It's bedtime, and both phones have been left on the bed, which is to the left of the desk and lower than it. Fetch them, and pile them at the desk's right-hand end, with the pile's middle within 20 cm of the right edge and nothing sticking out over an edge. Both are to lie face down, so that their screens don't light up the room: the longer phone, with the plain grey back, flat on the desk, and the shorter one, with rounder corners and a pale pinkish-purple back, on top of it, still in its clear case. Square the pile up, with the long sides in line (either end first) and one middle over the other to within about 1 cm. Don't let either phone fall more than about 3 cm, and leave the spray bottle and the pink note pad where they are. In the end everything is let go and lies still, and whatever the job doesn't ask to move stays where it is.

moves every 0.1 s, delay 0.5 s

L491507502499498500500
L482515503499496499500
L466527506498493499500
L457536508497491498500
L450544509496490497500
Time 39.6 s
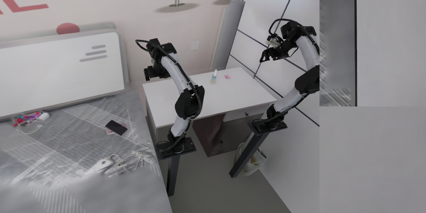C546 R666642490489587547597500524092 L495645445490589545596498526092

L448548509495490497500
L446549509496490497500
L446550509496490497500
L445550508496489497500
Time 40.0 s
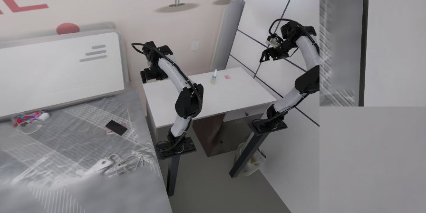C546 R666642490489587547597500524092 L488650446487589544594498533092

L445551507495489497500
L445552506495488497500
L444551506495487497500
L441547507497485499500
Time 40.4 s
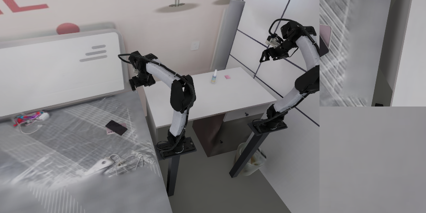C546 R666642490489587547597500524092 L470666450483591538589497546092

L438542510498485500500
L438541510498484501500
L437543510498484501500
L439547509498484500500
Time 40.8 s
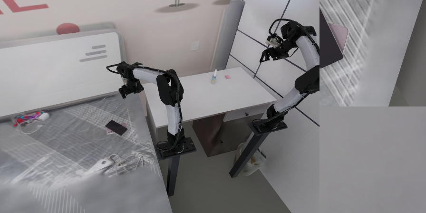C546 R666642490489587547597500524092 L453685453484594530583496556092

L440548509498484500500
L446547507498484501500
L452545506498485501500
L463539504499487501500
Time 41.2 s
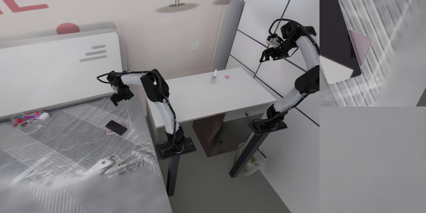C546 R666642490489587547597500524092 L435703456484596523574497567092

L471534502499489501500
L481525499499492501500
L486518499500494502500
L488508499501495503500
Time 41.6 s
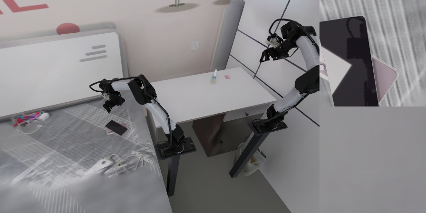C546 R666642490489587547597500524092 L419721460483597517564498577092

L488503499501496503500
L492503497500497501500
L492503497
L492503497
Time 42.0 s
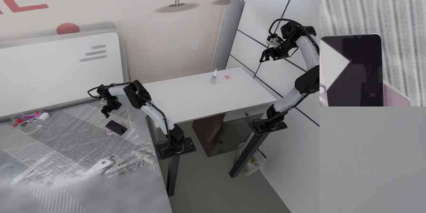C546 R666642490489587547597500524092 L414733461483598513557499582092

L492503497
L493502498
L495500499
L497499501
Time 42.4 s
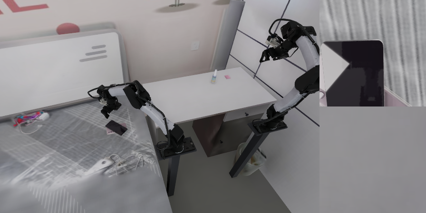C546 R666642490489587547597500524092 L412734461482597513556499583092

hold
hold
hold
L502501499
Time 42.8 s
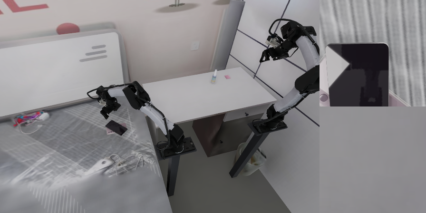C546 R666642490489587547597500524092 L411735460481597513555499584092

hold
hold
hold
L506508494
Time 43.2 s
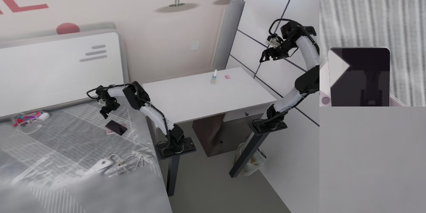C546 R666642490489587547597500524092 L410734461480597513554500584092

L512516488
L521524479
L522519476500499501500
L518509477502499503500
L516504479503500504500
L511505485502500504500
L507508490502500503500
L501506498502501503500
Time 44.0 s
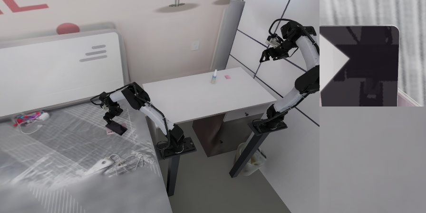C546 R666642490489587547597500524092 L416747455484598511554500584092

L499508499502501503500
L500510499
L504515497
L507518495
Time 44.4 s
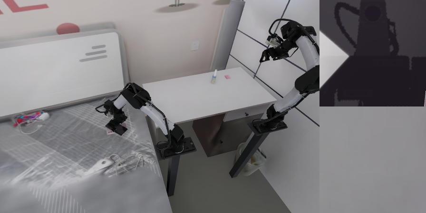C546 R666642490489587547597500524092 L422756448483598511552500585092

L506516496
L504510497
L502505498
L501503499
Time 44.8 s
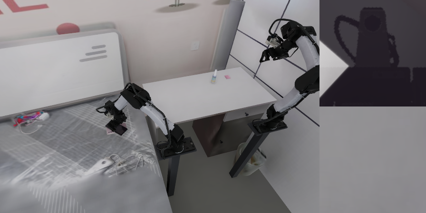C546 R666642490489587547597500524092 L421757449478597514552500585092

L501502499
L501503499
L501503499
L503503498
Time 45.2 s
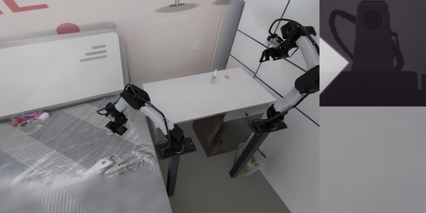C546 R666642490489587547597500524092 L422761448480597513552500585092

L503503498
L503503498
L503502498
L502502499
hold
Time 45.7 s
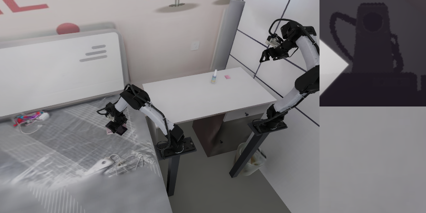C546 R666642490489587547597500524092 L421761449479597513552500585092

hold
hold
L499499501500500500460
L500499501500500500460
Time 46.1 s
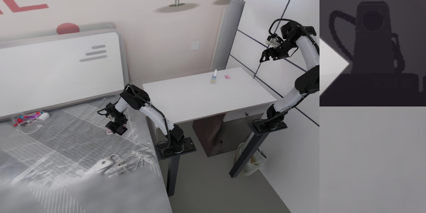C546 R666642490489587547597500524092 L422761448480597513553500585092

L499499501500500500460
L499499501500500500460
L499499501500500500460
R495502501501501503500 L499487500
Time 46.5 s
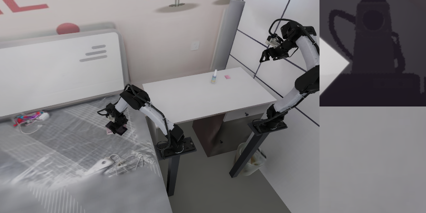C546 R666642490489587547597500524092 L422762448480597513553500585083

R490504501503502506500 L500475500
R481507501505503512500 L502451502507500502490
R473506499507504517500 L505429505514499503490
R467506497507505522500 L511408512522499505490
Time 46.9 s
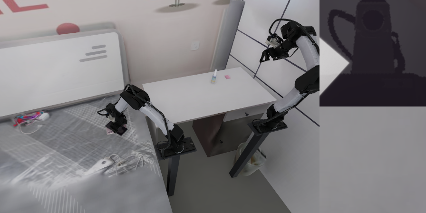C546 R666642490489587547597500524092 L422762448480597513553500585075

R464507497505505525500 L513394522529499507490
R462509497503505527500 L527397528532500505490
R461510497502504528500 L541407529532501501490
R460510496500503528500 L555421528531503496490
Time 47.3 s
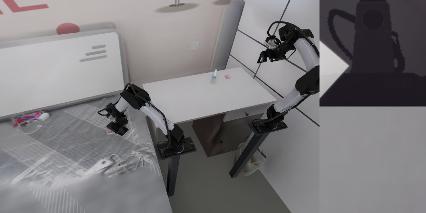C546 R664645492485585550597504523092 L426759446483598512553499585075

R460510495499502528500 L563428529531504493490
R460510495497500529500 L571432533531506491490
R461510495496499529500 L575433535531508489490
R461510495494498528500 L578437534530509487490
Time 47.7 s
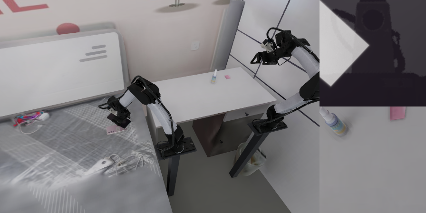C546 R653649493469575559595523521092 L433734447479592533553482583075

R460510493493496528500 L580440532529510486490
R461510493492495527500 L583445530528512483490
R461510493490494527500 L585447528526513481490
R461510493489492526500 L587450526524514479490
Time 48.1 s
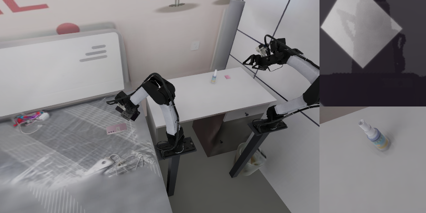C546 R642654495451562562586547521092 L452717452486582556553459574075

R461514494486491524500 L589452524522515478490
R461518493484489523500 L590455521519517476490
R461517494484488522500 L591458518516518475490
R461517493483486520500 L591461516513520475490
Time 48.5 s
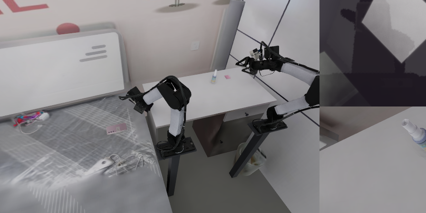C546 R630658496434546559569568524092 L475704460501566575552436556075

R461517492482485519500 L590463514511521474490
R461516492482484518500 L589465512509522474490
R462516492481483516500 L589470510505522474490
R462516491480482514500 L589478508500524475490
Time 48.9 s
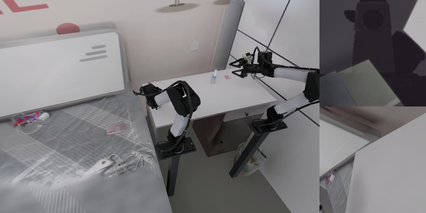C546 R617661497419530550547584526092 L501693468523547585546418533075

R461513492481481513500 L587479508498525476490
R462506494483481511500 L580476510498524479490
R464499497485482510500 L573469512500523481490
R469491498489484509500 L561466511502520485490
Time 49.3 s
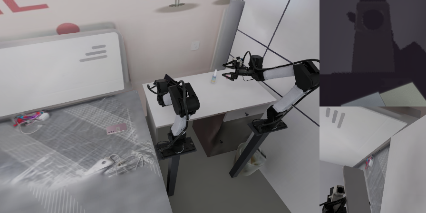C546 R605665498407516535524594522092 L529682476550526583533406509075

R473490498490486507500 L553469508501518487490
R479491498493490505500 L540473504501514491490
R483490499496493504500 L531475502502511493490
R489490500499496503500 L520476500504508495490
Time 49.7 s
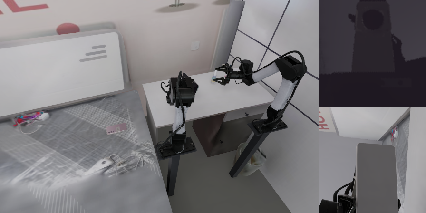C546 R593673497402508515509599508092 L556681479573514567514401505075

R492490502500498502500 L513477499505505496490
R494490503 L510478498505504497490
R494490503502498502500 L509479498505504498490
R494490503502499502500 L509479498506504498490
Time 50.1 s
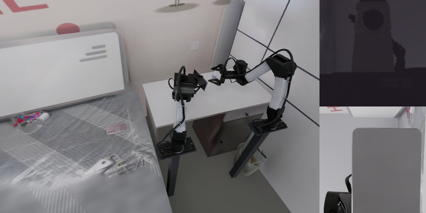C546 R586673497400503503502600499092 L570678483583507555504400506075

R495491503502499502500 L509479498506504498490
R496494502 L508482498505503498490
R498496502 L505487498503502499490
R499498501 L502490499
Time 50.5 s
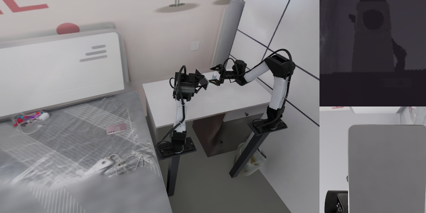C546 R585673496400502501502600497092 L572677483585505553502400507075

L500491499
L500493499
L499494499
L499497500
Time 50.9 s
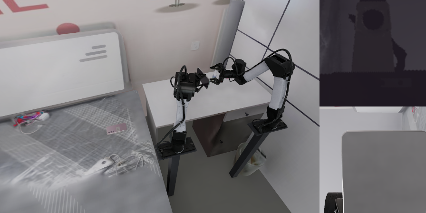C546 R584671497400501501501600498092 L574674483586503551501400504075

hold
hold
hold
hold
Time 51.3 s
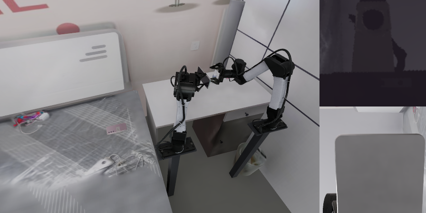C546 R584671497400500500500600498092 L574673483586502550500400503075

hold
R492502499
R484503498
R479504497501500500500
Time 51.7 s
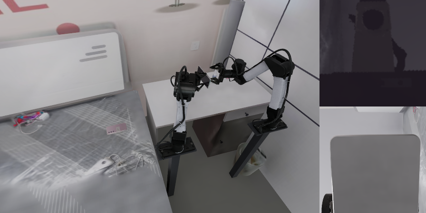C546 R584671497400500500500600499092 L574672483586501550500400502075

R479503498
R482501501502503500500
R485500502502504500500
R488500504501504500500
R490501504501504499500
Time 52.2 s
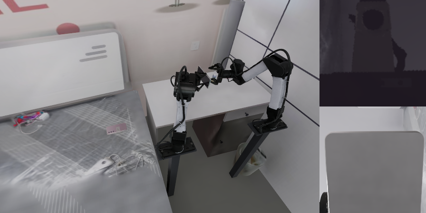C546 R580671495400500497500600499092 L574672483586501550500400502075

R493502505501504499500
R495502505501504499500
R497503505501504499500
R498503505500503499500
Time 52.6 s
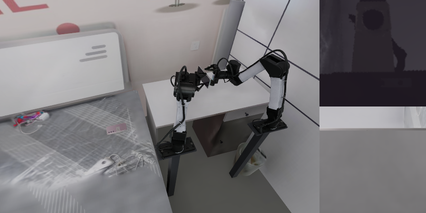C546 R574672493400500496500600499092 L574672483586501550500400502075

R499503505500503499500
R500503504
R500503504
R500503504
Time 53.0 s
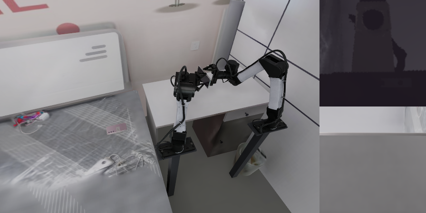C546 R572671493400500497500600500092 L574672483586501550500400502075

R500502503
R500502502
hold
hold
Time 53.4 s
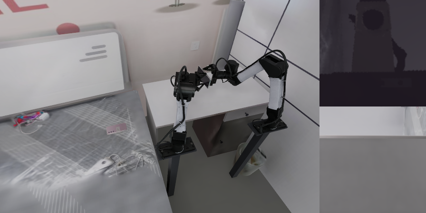C546 R571671493400500497500600500092 L574672483586501550500400502075

hold
hold
R500501499500500500460
R500501499500500500460
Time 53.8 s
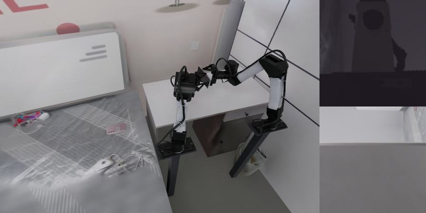C546 R571672494400500500500600500092 L574672483586501550500400502075

R501501499500500500460
R500501499500500500460
R500501499500500500460
hold
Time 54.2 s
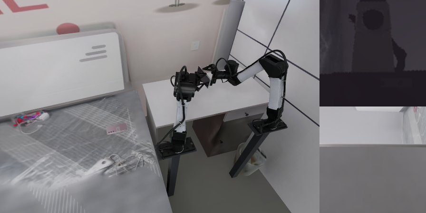C546 R571672494400500500500600500084 L574672483586501550500400503075

hold
hold
hold
hold
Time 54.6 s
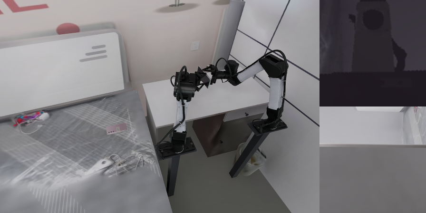C546 R571672494400500500500600501076 L574672483586502550500400503075

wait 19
L500500500500500500518
L500500500500500500518
L500500500500500500515
R501496501 L500503499
R501496501 L500502499
R500496501 L500503500
R503496502 L498502498
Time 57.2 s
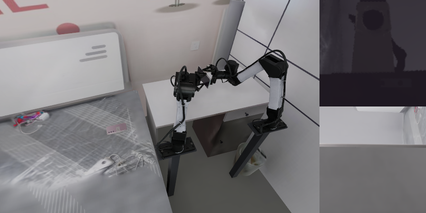C546 R571672494400500500500600500076 L574672483586501550500400502084

R505496502 L495503497
R509496502 L492503494
R513496501 L490503492
R520496501502502500490 L482503488498498501500
R527496503503505499490 L475503487497495501500
R538496509507510496490 L464502486497489502500
R543490511512514494490 L460512485493486503500
R550483513519517491490 L449525484488480505500
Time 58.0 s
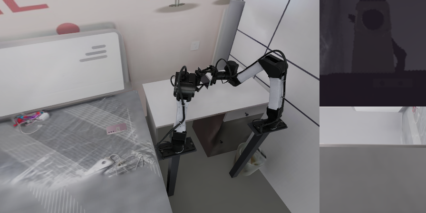C546 R571673494400501500501600500076 L574671482587501550500400501091

R556483517523520488490 L439527485487475506500
R564490523525521483490 L429526486488471508500
R569496526526521478490 L425527486488470510500
R571500527526518474490 L422531486486469512500
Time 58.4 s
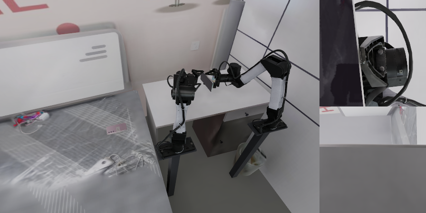C546 R579679493400509504508600495076 L566668479584501555500400501092

R570501527526515471490 L422534486485470513500
R570502527524511467490 L421535486485471514500
R570503527522508465490 L421536486484472515500
R569499532521503464490 L421533487483473516500
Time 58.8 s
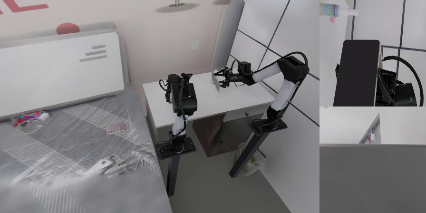C546 R598682496407527525528596501076 L547671474567513573503401516092

R567492538520499463490 L420528489483474517500
R567493540516494463490 L419527490482474518500
R567501539511492462490 L418533488479475517500
R569511535505489462490 L419541485475475515500
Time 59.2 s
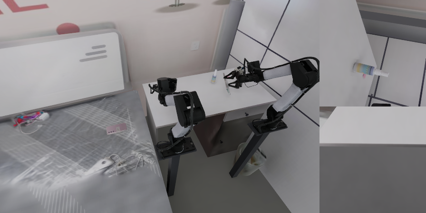C546 R621691500426554541560580502076 L521679470537533587504406534092

R569515533501486462490 L419542483474476515500
R563516532499485466490 L420544482472477515500
R558517530497484470490 L420547480471477514500
R544517524496485476490 L422551478469478513500
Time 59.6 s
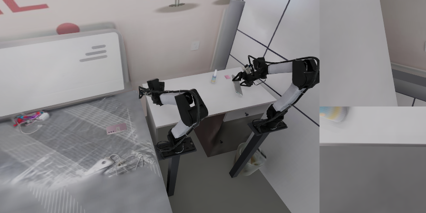C546 R643697506452576544585552505076 L497685466505551586504414551092

R535517521496486480490 L424554476468478512500
R522511517499491487490 L428557475467479511500
R515507514502495492490 L431560473466480510500
R510498513504499496490 L437566472465481509500
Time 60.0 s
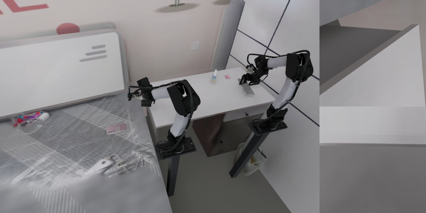C546 R662707512477592531597520514076 L473694464478568570500428570092

R508496512504500498490 L442570471464482508500
R507495509503501499490 L454572471464484507500
R506495509503501499490 L464571472466485506500
R506495509503502499490 L478562473470487505500
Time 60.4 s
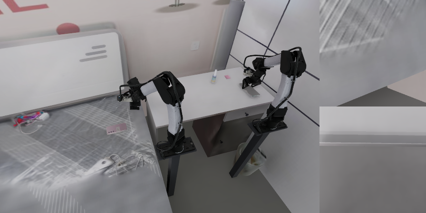C546 R670716514490597520596504526076 L449707462457579542491449586092

R506495509503502499490 L488555477474489504500
R506495508 L496543480481492503500
R504495508 L500535485487494502500
R502495507 L505526487491497500500
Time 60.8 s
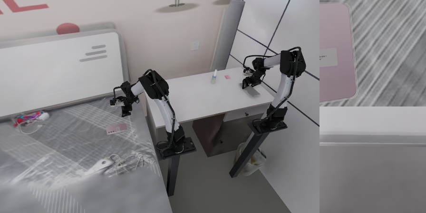C546 R671716515491597521596502528076 L431726460446584509478476595092

R500496505 L507521489492498499500
R500498502 L508520489493498499500
L508520489493499499500
L510521489493499498500
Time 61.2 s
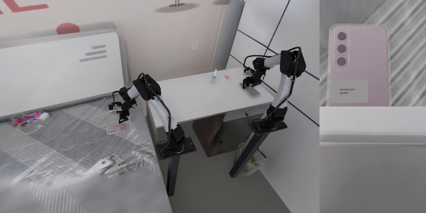C546 R672716516493597522596501528076 L425739456443581487470494595092

L510522489493499498500
L509519490494499498500
L506512492496499498500
L503505495
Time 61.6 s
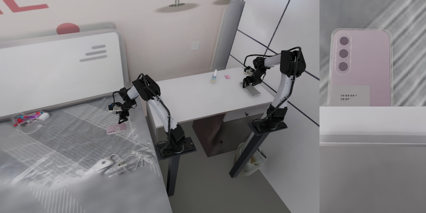C546 R672716517493597524596500527076 L424740456442580485469495595092

L502502497
L502502498
L502502498
L502502498
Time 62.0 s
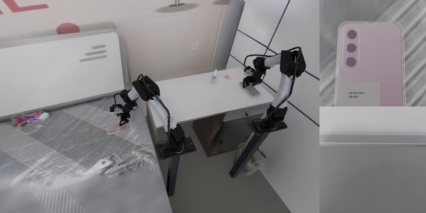C546 R672716517493597524596500527076 L425744454443580481468500595092

L502502498
L502502499
L501502499
L501502499
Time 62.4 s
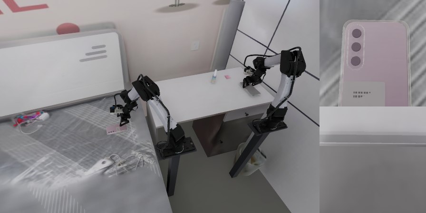C546 R672716517493597524596500527076 L426745453443580480468501595092

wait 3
R500502500
R500504500
R500506499
R500509496497500500490
R500511494496500500490
R500513493495500500490
R500514492495500500490
R500515492495500500490
R499514492495500500490
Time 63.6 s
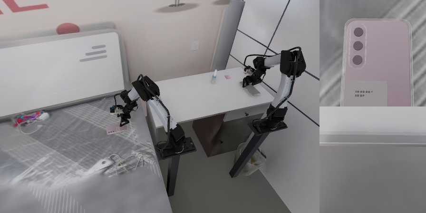C546 R672715519493596526596500527076 L426745453443580479468501595092

R500515492495500500490
R500517491494500500490
R500500500500500500490
hold
